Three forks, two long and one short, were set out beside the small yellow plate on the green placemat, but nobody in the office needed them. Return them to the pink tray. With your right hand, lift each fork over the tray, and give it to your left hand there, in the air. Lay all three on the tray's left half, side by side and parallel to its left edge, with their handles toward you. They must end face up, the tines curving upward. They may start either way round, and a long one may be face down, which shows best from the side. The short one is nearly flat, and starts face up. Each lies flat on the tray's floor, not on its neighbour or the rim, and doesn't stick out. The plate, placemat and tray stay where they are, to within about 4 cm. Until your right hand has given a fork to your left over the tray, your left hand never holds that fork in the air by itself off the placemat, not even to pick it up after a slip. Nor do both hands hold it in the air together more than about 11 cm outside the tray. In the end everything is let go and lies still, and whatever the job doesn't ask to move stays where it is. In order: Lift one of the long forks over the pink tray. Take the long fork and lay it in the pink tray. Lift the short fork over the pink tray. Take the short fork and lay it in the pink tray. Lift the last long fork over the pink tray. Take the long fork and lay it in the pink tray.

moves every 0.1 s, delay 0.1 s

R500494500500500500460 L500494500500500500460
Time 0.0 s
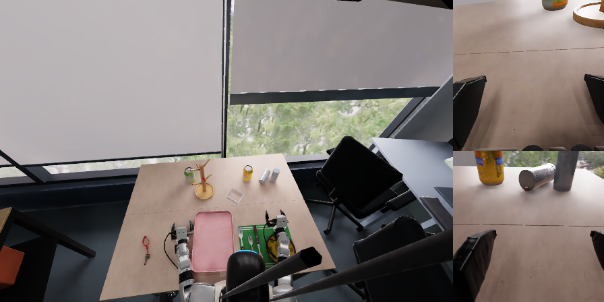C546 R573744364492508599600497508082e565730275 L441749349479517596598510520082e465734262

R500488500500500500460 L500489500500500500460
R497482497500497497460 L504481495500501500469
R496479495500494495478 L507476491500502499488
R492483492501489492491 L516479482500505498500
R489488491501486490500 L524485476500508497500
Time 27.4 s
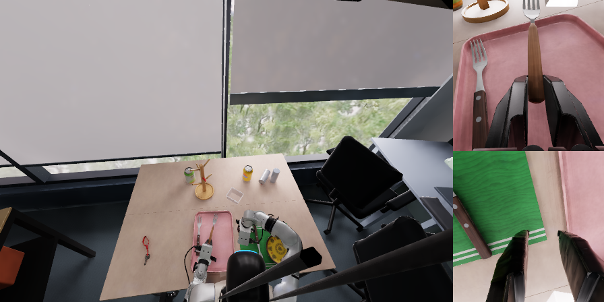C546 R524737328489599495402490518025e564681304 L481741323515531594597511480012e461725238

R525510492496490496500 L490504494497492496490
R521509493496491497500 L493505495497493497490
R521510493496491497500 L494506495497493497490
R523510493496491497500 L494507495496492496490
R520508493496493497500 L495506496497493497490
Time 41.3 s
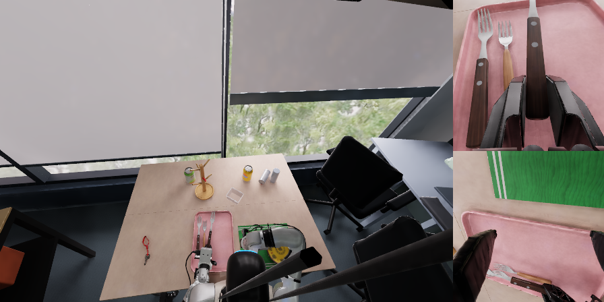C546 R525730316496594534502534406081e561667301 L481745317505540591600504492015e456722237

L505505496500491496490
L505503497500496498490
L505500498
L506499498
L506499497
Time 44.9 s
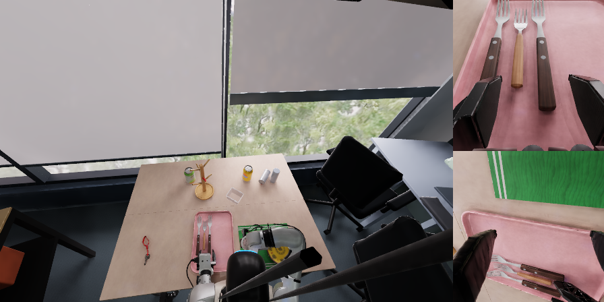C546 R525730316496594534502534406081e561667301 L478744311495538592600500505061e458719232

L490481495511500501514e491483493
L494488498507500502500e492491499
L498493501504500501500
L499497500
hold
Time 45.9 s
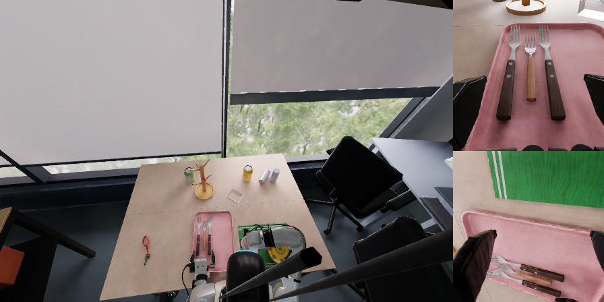C546 R525730316496594534502534406081e561667301 L475738310495525597600500505081e456713228

hold
hold
hold
hold
hold
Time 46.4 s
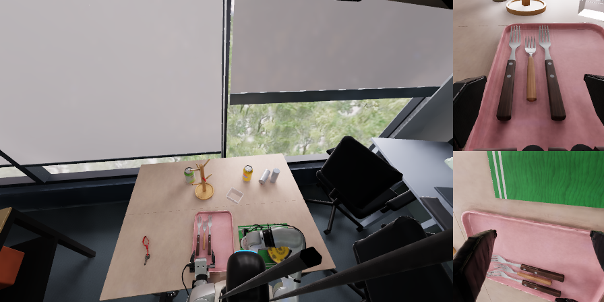C546 R525730316496594534502534406081e561667301 L475738310495525597600500505081e456713228

hold
hold
hold
hold
hold
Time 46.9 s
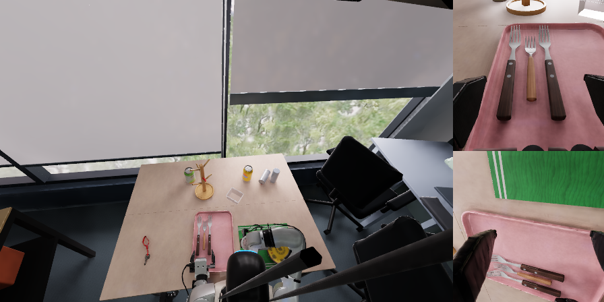C546 R525730316496594534502534406081e561667301 L475738310495525597600500505081e456713228

done
